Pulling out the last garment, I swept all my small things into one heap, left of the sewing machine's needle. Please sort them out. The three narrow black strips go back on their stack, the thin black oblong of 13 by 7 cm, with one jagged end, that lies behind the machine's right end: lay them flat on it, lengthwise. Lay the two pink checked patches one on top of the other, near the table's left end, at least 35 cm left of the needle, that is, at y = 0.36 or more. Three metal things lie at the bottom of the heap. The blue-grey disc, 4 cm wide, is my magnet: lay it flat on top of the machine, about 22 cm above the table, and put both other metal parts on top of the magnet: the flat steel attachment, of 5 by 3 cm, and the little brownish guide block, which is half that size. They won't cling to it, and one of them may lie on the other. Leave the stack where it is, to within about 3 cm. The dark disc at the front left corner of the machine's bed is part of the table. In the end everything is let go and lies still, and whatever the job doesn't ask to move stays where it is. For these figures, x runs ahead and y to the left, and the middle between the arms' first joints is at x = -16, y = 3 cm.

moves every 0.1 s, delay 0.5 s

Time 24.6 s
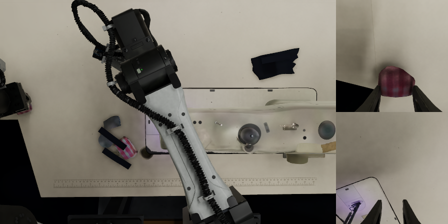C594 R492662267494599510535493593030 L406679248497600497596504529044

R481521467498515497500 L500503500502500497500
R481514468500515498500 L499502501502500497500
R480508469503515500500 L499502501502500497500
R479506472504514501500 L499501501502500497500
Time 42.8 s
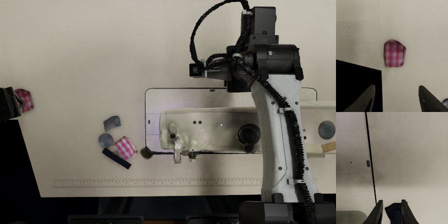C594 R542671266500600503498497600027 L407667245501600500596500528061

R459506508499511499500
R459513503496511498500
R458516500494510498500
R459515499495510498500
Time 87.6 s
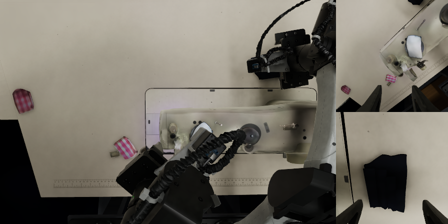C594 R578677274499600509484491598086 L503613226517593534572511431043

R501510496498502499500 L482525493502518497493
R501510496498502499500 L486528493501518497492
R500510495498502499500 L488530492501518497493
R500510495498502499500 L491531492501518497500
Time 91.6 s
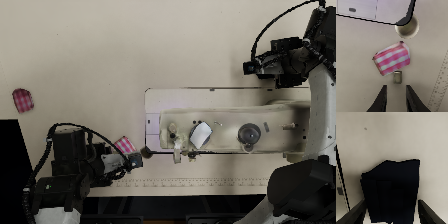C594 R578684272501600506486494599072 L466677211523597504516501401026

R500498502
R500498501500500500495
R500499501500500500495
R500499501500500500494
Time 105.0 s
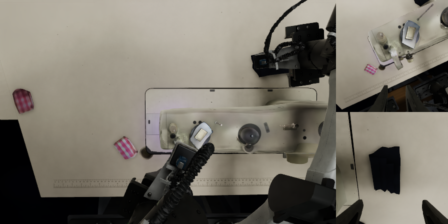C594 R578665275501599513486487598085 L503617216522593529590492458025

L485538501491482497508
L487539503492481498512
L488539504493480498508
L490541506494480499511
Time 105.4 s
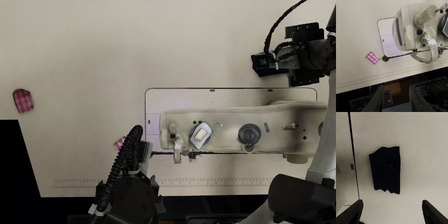C594 R578665275501599513486487598085 L491623213520595524597485480035

L490543507494479500508
L490545508494479501505
L489548510493478503500
L488550510493478504500
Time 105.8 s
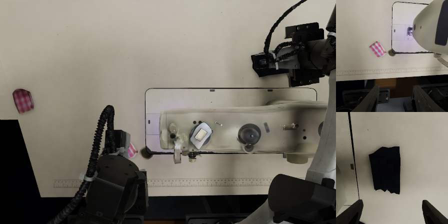C594 R578665275501599513486487598085 L484637212514598514599486503051

L488550510494477505500
L487547508496478505500
L488542508497480505500
L489536507498483505500
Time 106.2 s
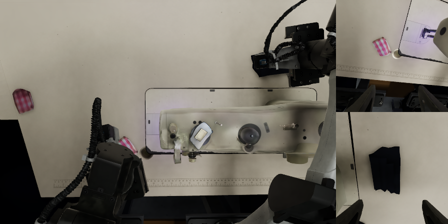C594 R578665275501599513486487598085 L481649211511599508596487523061

L491526506499488504500
L492523504500491504500
L492522502499493504500
L492523499498494504500
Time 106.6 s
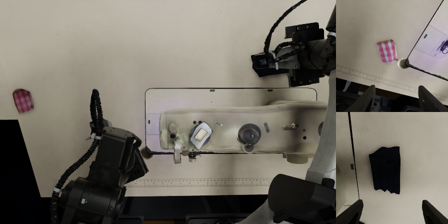C594 R578665275501599513486487598085 L478662213507600502590493543061

L492523498498495504500
L492521498498496503500
L492519498498496503500
L492519498498496503500
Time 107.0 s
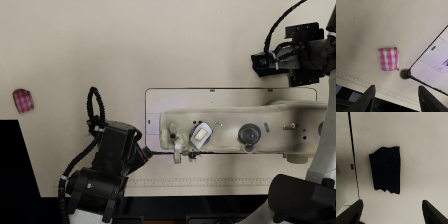C594 R578665275501599513486487598085 L478668215505600502585495552061

L492519496497496504500
L492517496497497504500
L492514495497497503500
L493512495498498503500
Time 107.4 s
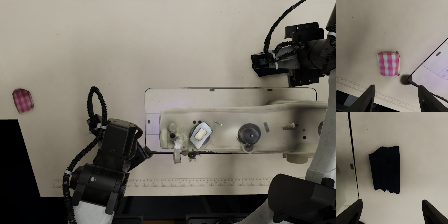C594 R578665275501599513486487598085 L477672216504600502583496555061

L492511494498498503500
L492511494498499503500
L492510494497499503500
L494508495498499503500
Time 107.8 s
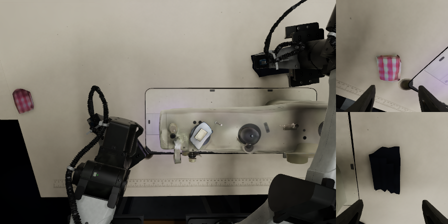C594 R578665275501599513486487598085 L477674216503600501582497557061

L496505498
L498503498
hold
hold
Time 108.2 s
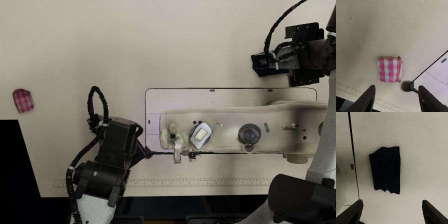C594 R578665275501599513486487598085 L476676216502600501582497558061

hold
L500507499
L500512499
L500512500
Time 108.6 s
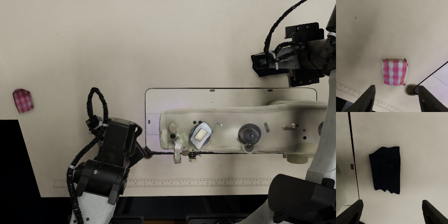C594 R578665275501599513486487598085 L475677215500600500581500558061

L500510502
L501508504
L501507503
L501506502
L501506503
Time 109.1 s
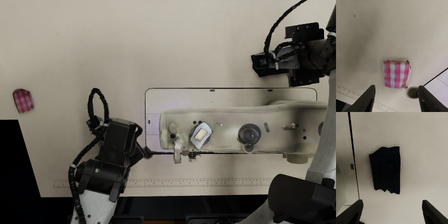C594 R578665275501599513486487598085 L475680214500600499581501558061

L500506502
L500506502
L500504501
L501503502
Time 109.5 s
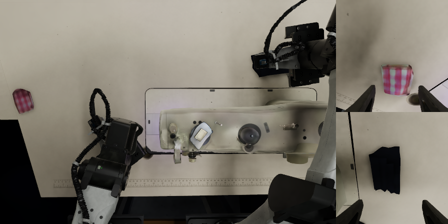C594 R578665275501599513486487598085 L475683214500600499581501558061

L500502501
hold
L500502501500500499495
L500502501500500499495
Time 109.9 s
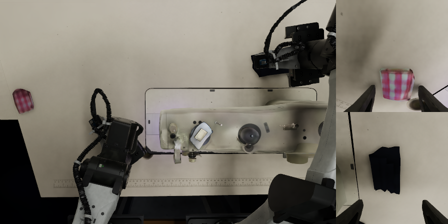C594 R578665275501599513486487598085 L475685214500600499581501558061

L500502501500500499494
L501502501500500499494
L501502500500500499494
L501502500500500499494
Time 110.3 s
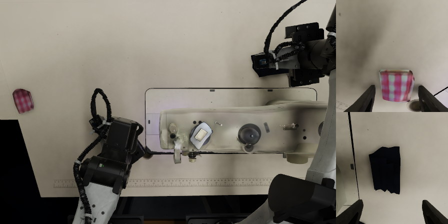C594 R578665275501599513486487598085 L475685215500600499581500558060

L501502499499500499494
L501502499499500499494
L502502499499500499494
L502502499499501499494
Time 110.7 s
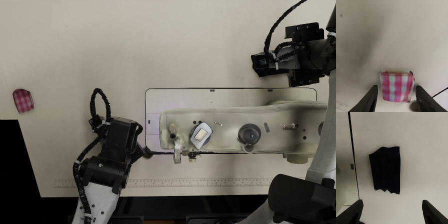C594 R578665275501599513486487598085 L475685215500600500581500559053

L502502499499501499494
L502502498499501499494
L502502498499500499494
L502502498499500499495
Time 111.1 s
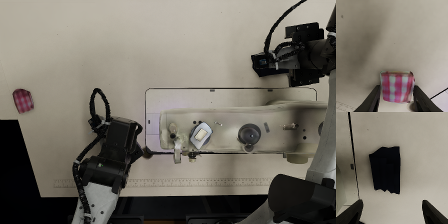C594 R578665275501599513486487598085 L474685215500600500581500559045

L502502498499501499495
L502495498499501499507
L502489498
L493473504499502499500
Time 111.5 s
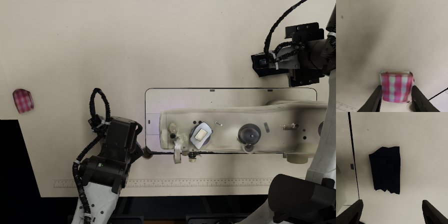C594 R578665275501599513486487598085 L474685215500600500581500559041

L484458509500504499500
L474455515500507499500
L470459516501510499500
L467470513500512499500
L466477512499513499500
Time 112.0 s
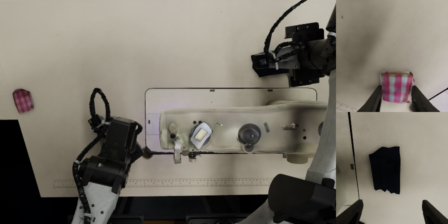C594 R578665275501599513486487598085 L474685215500600500581500559041

L466482514499514499500
L467487516498514499500
L467490517498515499500
L467490518499515499500
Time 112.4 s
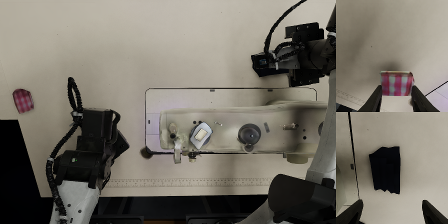C594 R578665275501599513486487598085 L467678220500600500581500559041

L466489519500514499500
L466489519500514499500
L466488519500514499500
L467487519500514499500
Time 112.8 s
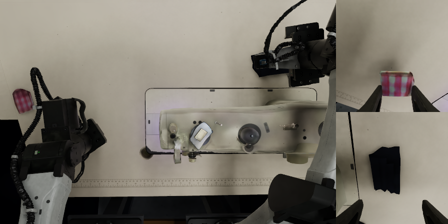C594 R578665275501599513486487598085 L452675226500600500585500553041

L467486519499513499500
L467485519499513499500
L467485518499513499500
L467486516499513499500
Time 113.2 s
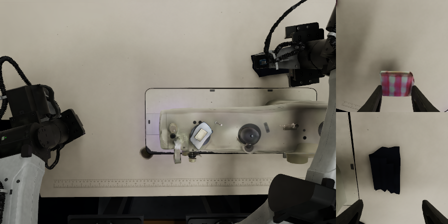C594 R578665275501599513486487598085 L441675231500600500588500547041

L467487515498513499500
L467489515498512499500
L468493515498512498500
L471496513498512498500
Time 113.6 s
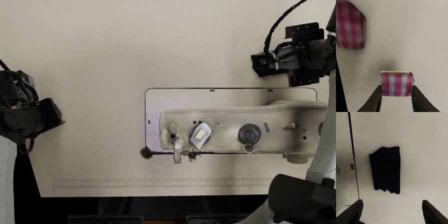C594 R578665275501599513486487598085 L427675239499600501592500538041

L481495508498510498500
L488500504498508498500
L493502503498507499500
L494503504499505499500
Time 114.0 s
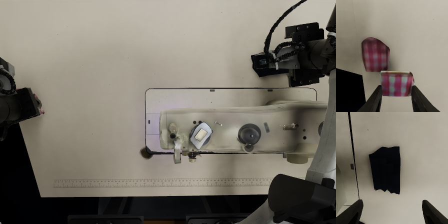C594 R578665275501599513486487598085 L414674246499600501595501531041

L496504504499504499500
L497502504501503500500
L497500506502503500500
L497497507503502501500
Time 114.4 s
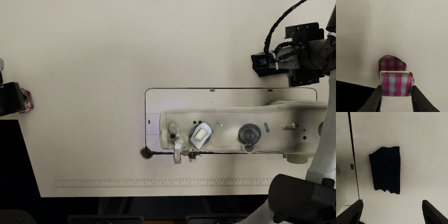C594 R578665275501599513486487598085 L407677249499600500597501524041

L498499505
L499502503
L500503502
L500503501
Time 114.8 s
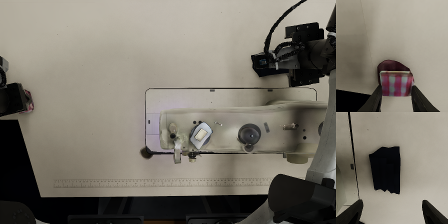C594 R578665275501599513486487598085 L406681248501600497597500522041

L500503501
L500503501
L500502501
hold
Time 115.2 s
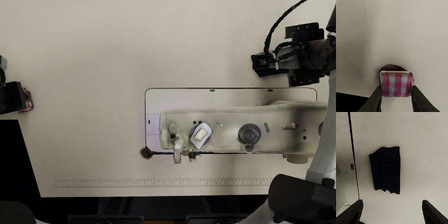C594 R578665275501599513486487598085 L405682250500600499598500522041

hold
hold
hold
hold
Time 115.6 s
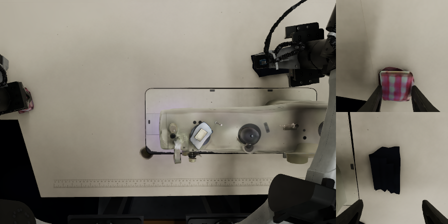C594 R578665275501599513486487598085 L405683250500600500598500522041

hold
hold
hold
hold
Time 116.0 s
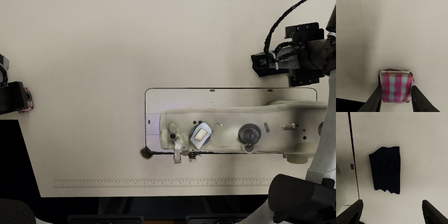C594 R578665275501599513486487598085 L405684250500600500598500522041

hold
hold
hold
hold
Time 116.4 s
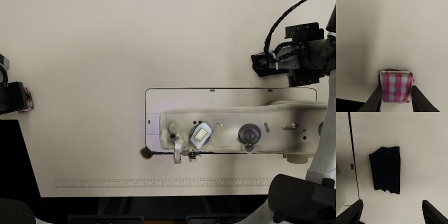C594 R578665275501599513486487598085 L405684250500600500598500521041

hold
hold
hold
hold
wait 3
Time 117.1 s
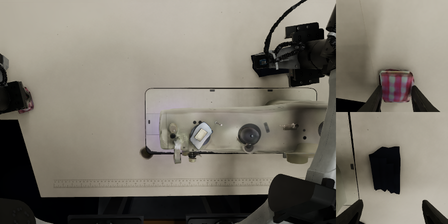C594 R578665275501599513486487598085 L405684250499600500598501521041

L501500500500500500521
L501500500500500500521
L501500500500500500513
hold
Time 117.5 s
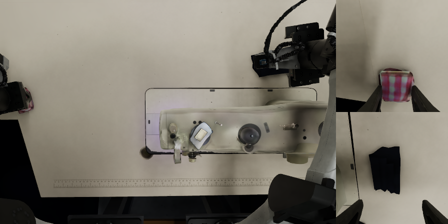C594 R578665275501599513486487598085 L405683250500600500598500521041

hold
hold
L500495500
L500490500
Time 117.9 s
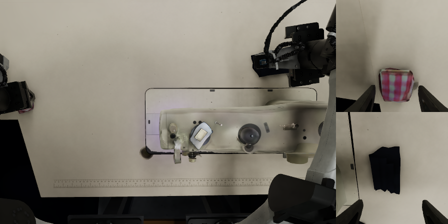C594 R578665275501599513486487598085 L405683250500600499598500521060

L502479496
L503470493
L505455489
L504438488
L501441493504500502500
L500454496505500503500
L501473495503500502500
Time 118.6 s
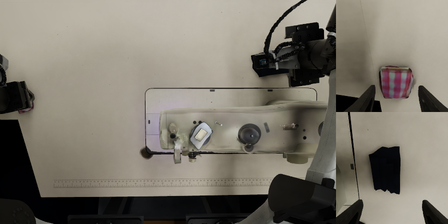C594 R579665275501599513486487598085 L405682249501600498598500521061

L502484495
L501486496
L500486497
L500486498
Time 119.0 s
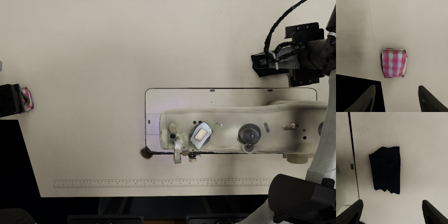C594 R579665275501599513486487598085 L406672247501600497598500521061

L500488499
L500494498
L500501498
L500504498
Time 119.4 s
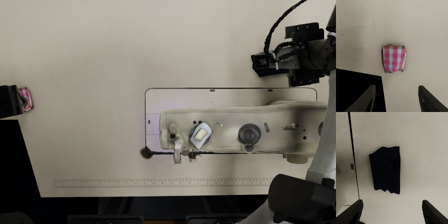C594 R579665275501599513486487598085 L407670246501600497598499521061

L501505499
L501504499
L501504500
L500503500
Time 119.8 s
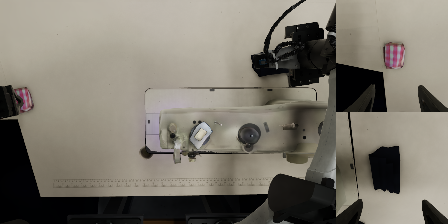C594 R579665275501599513486487598085 L406666246499600500598501521061

L500502500
L500502500
L500502500
L500502501
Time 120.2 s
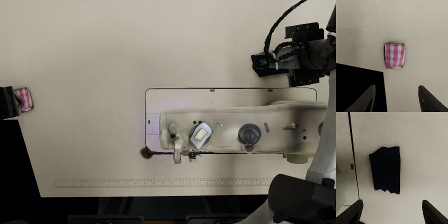C594 R579665275501599513486487598085 L407666246500600500598501521061

L500502501
L500502500
L500502500
L500502501
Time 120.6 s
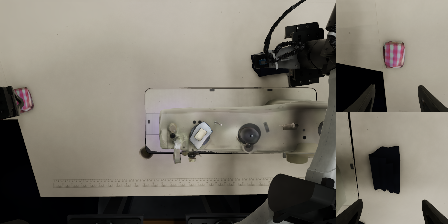C594 R579665275501599513486487598085 L407666246500600500598500521061

hold
hold
hold
hold
